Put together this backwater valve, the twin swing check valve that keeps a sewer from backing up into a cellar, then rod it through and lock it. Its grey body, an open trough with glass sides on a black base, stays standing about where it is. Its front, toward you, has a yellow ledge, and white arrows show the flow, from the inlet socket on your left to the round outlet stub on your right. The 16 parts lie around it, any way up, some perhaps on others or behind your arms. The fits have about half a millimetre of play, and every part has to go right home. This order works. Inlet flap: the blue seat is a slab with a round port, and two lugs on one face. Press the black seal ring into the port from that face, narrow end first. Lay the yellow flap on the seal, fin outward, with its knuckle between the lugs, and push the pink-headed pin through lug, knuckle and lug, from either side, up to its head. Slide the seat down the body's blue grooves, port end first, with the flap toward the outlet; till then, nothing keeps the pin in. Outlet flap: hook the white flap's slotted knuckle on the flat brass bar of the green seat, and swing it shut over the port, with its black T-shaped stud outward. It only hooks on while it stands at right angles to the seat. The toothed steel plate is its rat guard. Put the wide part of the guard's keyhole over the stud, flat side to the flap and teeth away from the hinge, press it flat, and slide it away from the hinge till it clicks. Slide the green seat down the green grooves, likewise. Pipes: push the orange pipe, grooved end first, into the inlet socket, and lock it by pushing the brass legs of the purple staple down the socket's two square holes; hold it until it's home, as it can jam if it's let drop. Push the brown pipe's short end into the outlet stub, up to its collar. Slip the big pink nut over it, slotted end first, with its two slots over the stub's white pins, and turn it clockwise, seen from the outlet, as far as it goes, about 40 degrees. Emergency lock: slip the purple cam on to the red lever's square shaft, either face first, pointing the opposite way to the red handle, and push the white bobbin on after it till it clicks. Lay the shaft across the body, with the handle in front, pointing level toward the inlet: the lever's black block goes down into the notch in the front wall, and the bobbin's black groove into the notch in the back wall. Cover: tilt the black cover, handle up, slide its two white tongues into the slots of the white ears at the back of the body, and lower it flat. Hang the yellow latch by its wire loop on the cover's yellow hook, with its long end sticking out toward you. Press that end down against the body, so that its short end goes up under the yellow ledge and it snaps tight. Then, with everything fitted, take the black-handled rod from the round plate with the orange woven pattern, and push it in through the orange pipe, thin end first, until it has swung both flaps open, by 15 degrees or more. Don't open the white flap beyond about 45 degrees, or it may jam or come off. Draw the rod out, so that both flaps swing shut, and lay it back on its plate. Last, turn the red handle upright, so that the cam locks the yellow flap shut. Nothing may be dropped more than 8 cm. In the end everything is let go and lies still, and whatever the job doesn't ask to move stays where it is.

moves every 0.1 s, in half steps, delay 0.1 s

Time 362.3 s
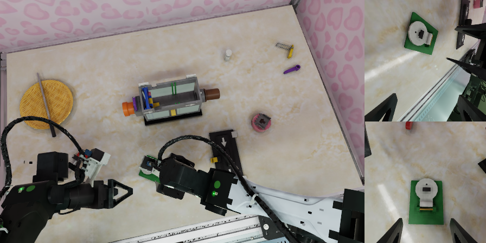C574 R487678263443578523536498593061 L464671250572568509569427499079

R493492503
R498496502
hold
hold
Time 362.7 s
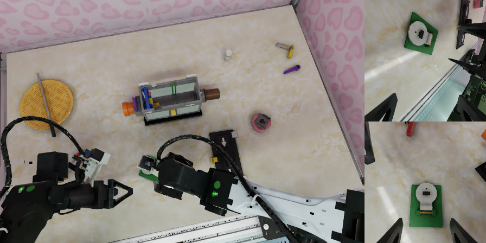C574 R486676263441577524536498593061 L464671250572568509569427499079

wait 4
R502504498
R502504498
R502504498
R521492520498508498500 L501502504508506499486
R539480542498514498500 L501504508516512499486
R556468559498522498500 L502506513523518496492
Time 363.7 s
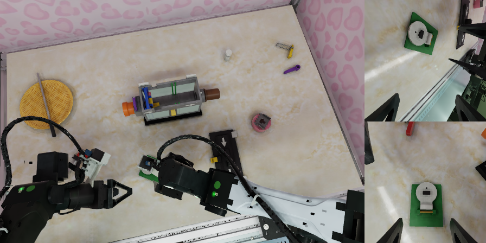C574 R487676264442578524537498593061 L464671250572568509569427498069

R564464571498526498500 L503506515529520495500
R567470567497524495500 L505504517532522494500
R564476561496522491500 L507502516532522492500
R564476559496522491500 L509502518536526490500
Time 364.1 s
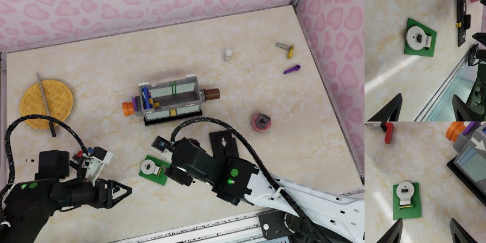C574 R496669274445577532549499587061 L464673252573568509568429484065

R565474557495522493500 L510504520541530489500
R548486537497516493500 L509500516532522492500
R541490530497512493500 L509498518536524490500
R537492529495512493500 L509498520541526489500
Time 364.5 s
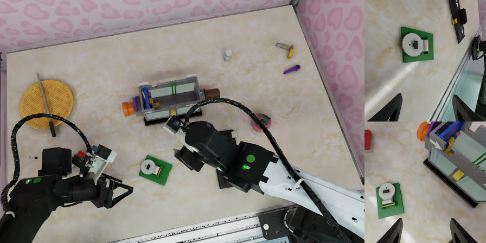C574 R504664283450578537558498581061 L464674254575565509564431466065

R530496522497508495500 L510500522543530488500
R521496516498506498500 L510502524545532488500
R511502504 L509498528549532489500
R508504501 L508494532551532487500
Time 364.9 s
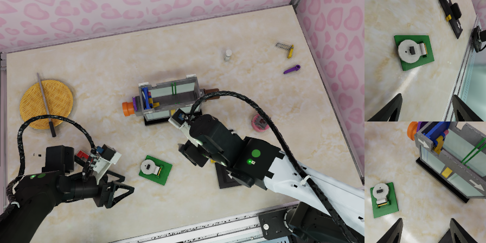C574 R507662285453579538561498579061 L465677255579561508556436447065

R506504503 L507492538553532488500
R506504503 L509490540556534486500
R506504503 L509492538556534486500
R504504503 L510492534556534486500
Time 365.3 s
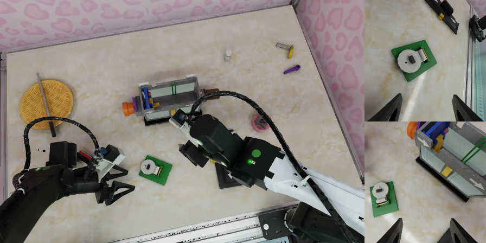C574 R507663285453580538561498579061 L466679258582557507543447427065

R502502502 L510492532554534486500
R502502500 L510490532553532488500
L510490532554532486500
L511490530552532485500
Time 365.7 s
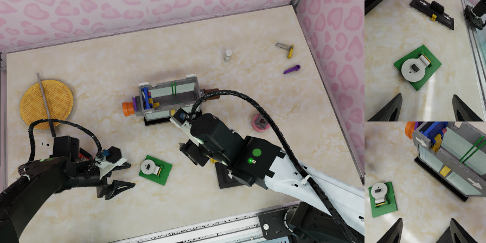C574 R508663286454580539562498578061 L467680261585553505529463411065

L510490524539524487500
L509488520535522488500
L509488518535522488500
L509488518531520487500
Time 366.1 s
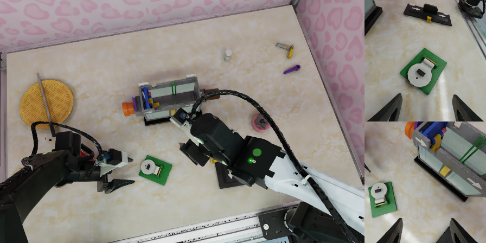C574 R508663286454580539562498578061 L467681264586550504516480403065

L511490516531522487500
L512490514531524487500
L512490514527522487500
L510488510519514487500
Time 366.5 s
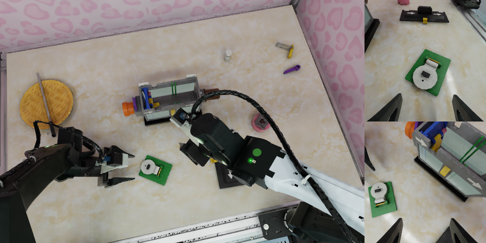C574 R508663286454580539562498579061 L467682267588548502505495400065

L509486504510508488500
L508484499506504489500
L508484501502502490500
L508484501499500492500
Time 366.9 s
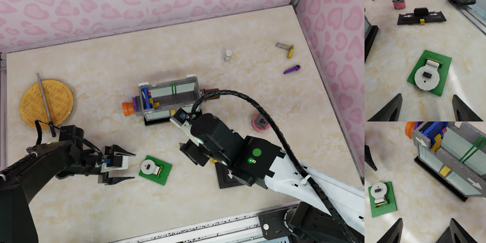C574 R508663286454580539562498579061 L467683267588547500500501400065

L508484501498500491500
L506486501499500492500
L504490503
L502496500
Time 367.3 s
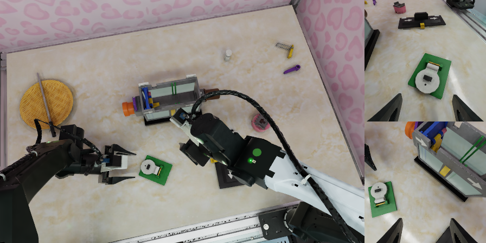C574 R508663286454580539562498579061 L468681267590544500499501400065

hold
hold
hold
hold
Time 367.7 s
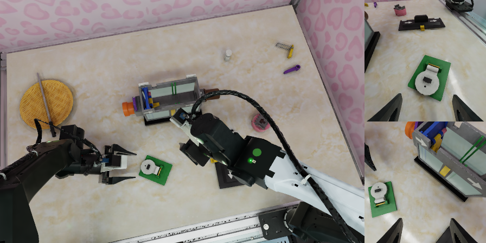C574 R508663286454580539562498579061 L468681267590543500499501400065

L510510500
L520518500
L531526500
L533530498
L522526500
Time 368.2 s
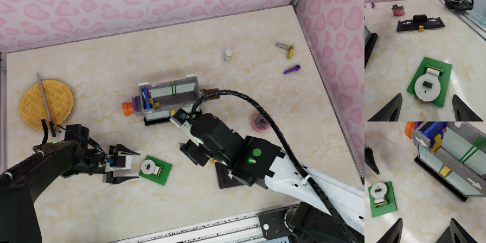C574 R508663286454580539562498579061 L472682267590543499498502400065

L518522503
L515520505
L516520501
L516518499
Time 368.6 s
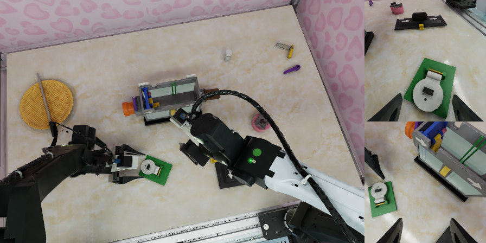C574 R508663286454580539562498579061 L474685268590544499498502400065

L514518499
L514516499
L514518499
L510514500
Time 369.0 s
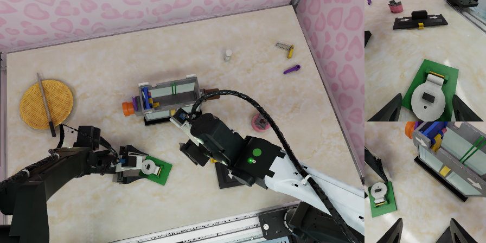C574 R508663286454580539562498579061 L477687268590544499498502400065

L504510499
L502506500
L500506498
L501506496
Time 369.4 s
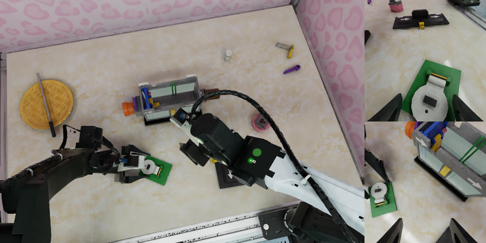C574 R508663286454580539562498579061 L478688268590544499498502400065

L501506494
L501504496
hold
hold
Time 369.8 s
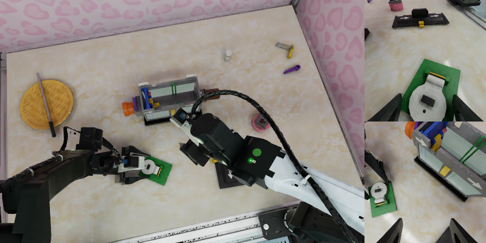C574 R508663286454580539562498579061 L478688267590544500499501400065

hold
hold
L500500498500500500469
L500500498500500500469
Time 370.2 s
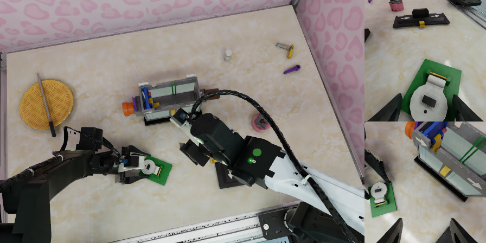C574 R508663286454580539562498579061 L478688268590544500500501400057

L500500500500500500484
L500500500502500500490
L500500500502500500490
L500500500500500500490
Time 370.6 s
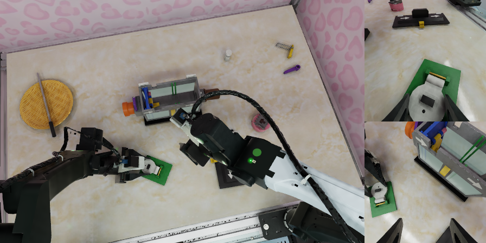C574 R508663286454580539562498579061 L478688267590543500500501400045

hold
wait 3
R497490504486508501500 L498480502
R497480507473516505500 L498460502
R492468513462524507500 L500450502506498513490
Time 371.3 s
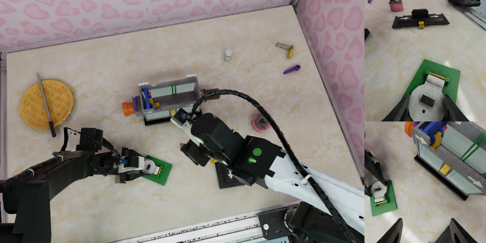C574 R508663286454581538562498579061 L478688267590543500500501400045

R488464512457528510500 L501444506516500525490
R491470504451530509500 L503456507519498540490
R494476499448530507500 L500476500517496550490
R494476499446530506500 L497494495514494556490
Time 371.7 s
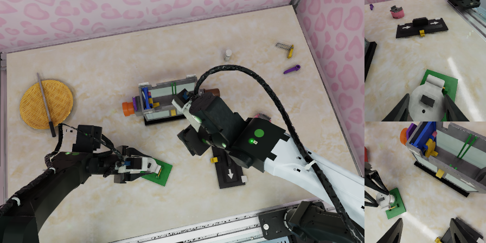C574 R507656289454584528572516567061 L480678267586551503498509400045

R494476499446530506500 L493500497514490557490
R494476497446530506500 L491500502516488558490
R495476495446530506500 L489498504519488561490
R495476493444528506500 L486498508521488561490
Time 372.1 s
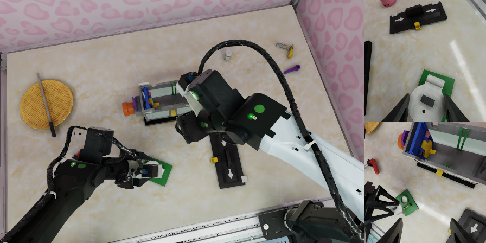C574 R506651292454587516580533550061 L484676264572569506494515401045

R495474493444528506500 L483496513523486561490
R495474493444528506500 L481490523526486560490
R495474493444530506500 L482480531530486558490
R494474491444530506500 L486472534534486557490
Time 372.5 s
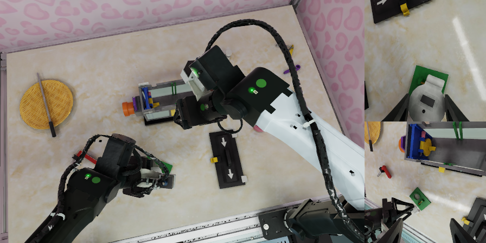C574 R505646293452587504584545532061 L485678261554584510488519402045

R494472491444528506500 L488466532534486555490
R493470493444528506500 L488464530536484556490
R493468493442528507500 L486464534536484556490
R493470493442528507500 L484468534536484556490
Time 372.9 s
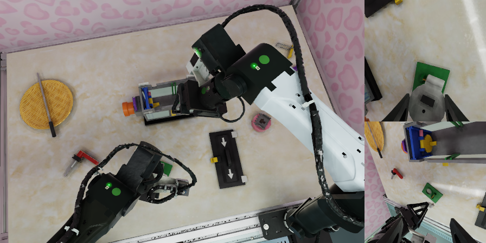C574 R504640296447584491584553505061 L487676260528594520480526406045

R494470491442528507500 L482472533536484558490
R492474488440528505500 L478478532536484558490
R492476486440528507500 L478478530536486558490
R492480486440528507500 L478478532536486556490
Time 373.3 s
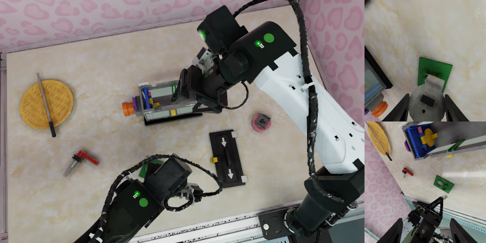C574 R503635297442579482581556484061 L489674260507595529474530408045

R495484485440530507500 L480478533538488556490
R492486486442530507500 L480482533537488552490
R490488486442528507500 L478486530538490550490
R490494488441528509500 L478502532532490534490
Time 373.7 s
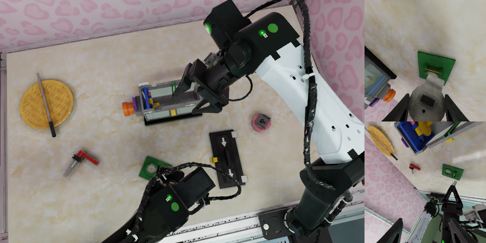C574 R503632297436572474575552459061 L489676260483591539466531411045

R490500488439528509500 L482516531528492524490
R493512484438524503500 L486506532524494513490
R493514482442520497500 L487498528521494508490
R492524476443512489500 L489490526519496508490
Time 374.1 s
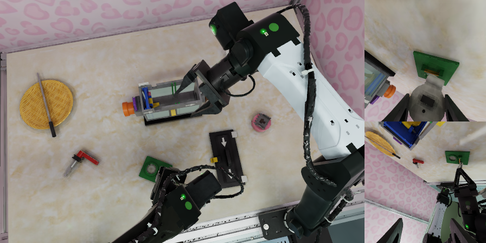C574 R503631296429562467565540436061 L487680261471585544464533412045

R496540467439508480500 L489488524517496507490
R501558460438504474500 L488488522517498507490
R505564452440502475500 L488488522517498507490
R506544458453502481500 L488490520515498507490
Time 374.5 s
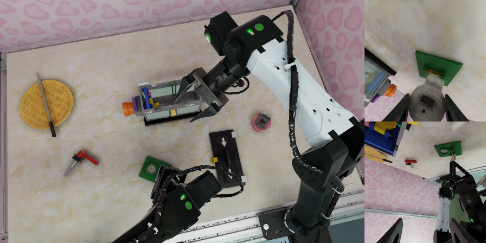C574 R503638294432559456565519426061 L487680262471584546465535413045

R506544456457502482500 L491490515511498506490
R504544458460500484500 L494492511507498505490
R504546458460500484500 L495496505
R501544460462500485500 L498498502
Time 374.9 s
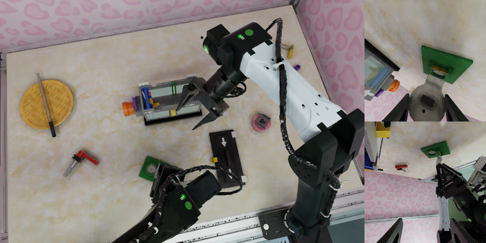C574 R505643291436558450565506424061 L486679264469581549464538415045

R498532465468500488500
R496524467471500491500
R496520467473500491500
R496522467471500491500
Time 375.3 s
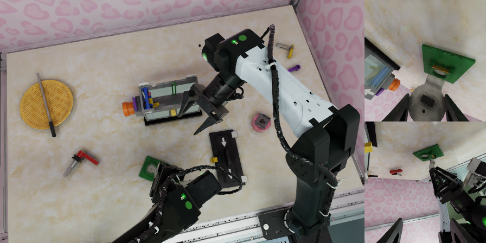C574 R506649289439557445565496424061 L486679264468580550464539415045

R496522469471500491500 L504498501
R495524471473500491500
R498524469472500489500
R497520471473500491500
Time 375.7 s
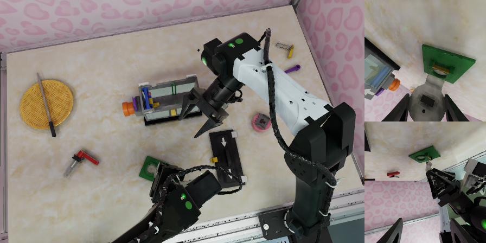C574 R506651287440555442565491424061 L486679264468580550464539415045

R495514475477500492500
R497508475479500494500
R496506477479500494500
R496506477479500494500
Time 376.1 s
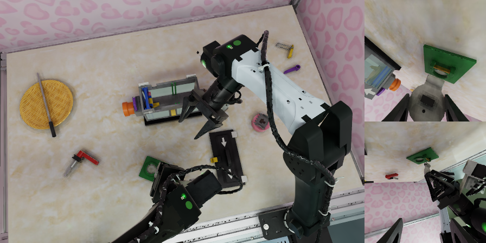C574 R506653287440555441565489424061 L486679264468580550465539415045

R494506477481500494500
R496504479483500495500
R499500486487500495500
R501498492493502497500
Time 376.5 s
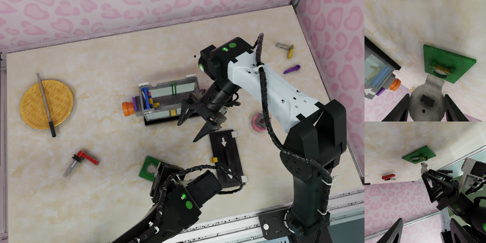C574 R505654285441552438565484425061 L486679264468580550464539415045

R503498494494502497500
R503496496
R503496496
R505496497
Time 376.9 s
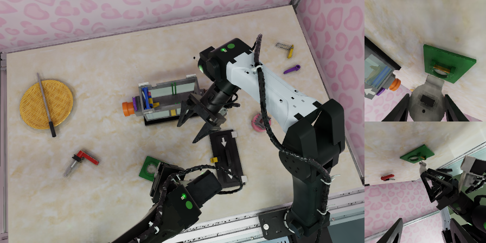C574 R505654284441551437564482425061 L486679264468580550464539415045

R505496497
R503496496
R502496498
R502496498
R502496498
R502496498
R502496498 L500506500500500498490
R502496498 L498512498
R502496498 L499518496501500496490
R502496498 L495522493
R502496498 L493522493
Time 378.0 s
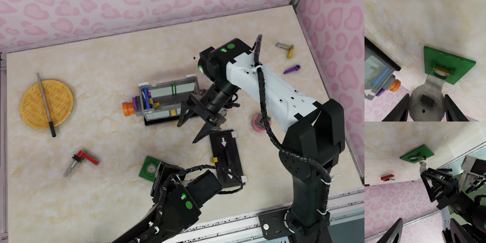C574 R505654284441551437564481425061 L487679264469581550465539415045

R502496498 L493516495
R502496498 L493512495
R503496496 L493512495
R502496498 L491512494
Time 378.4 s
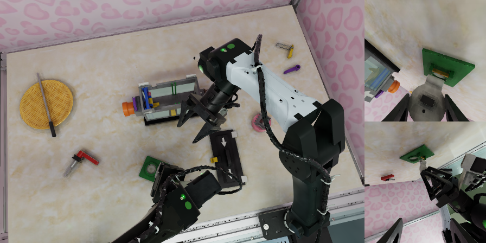C574 R505654284441551437564481425061 L487680264469581550465540415045

R503496496 L491512494
R503496496 L493510495
R503496496 L496504497
R503496496
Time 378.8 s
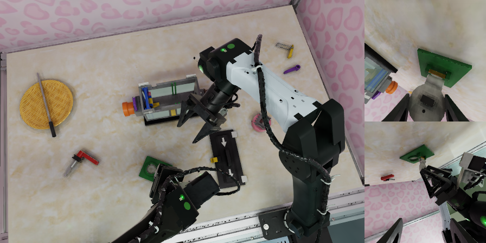C574 R505654284441551437564481425061 L486682263469581550465539415045

R502496498
R503496496
R503496496
R503496496
R503496496 L502500500
R502498498 L502500500502500498490
R502498498
R503498496
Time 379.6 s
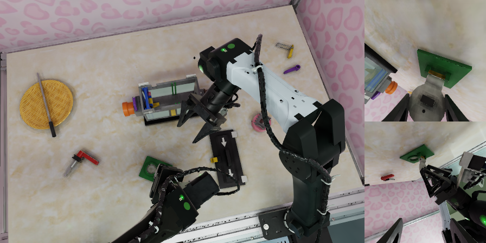C574 R505654284441551437564481425061 L486682263469581550465539415045

R503498496 L502496500
L502496500
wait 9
L500502502500500502490
L502506502
L502508502499500504490
L502510502
L502512502497500506490
L502516502497500506490
L504518503497500506490
L504518503497500506490
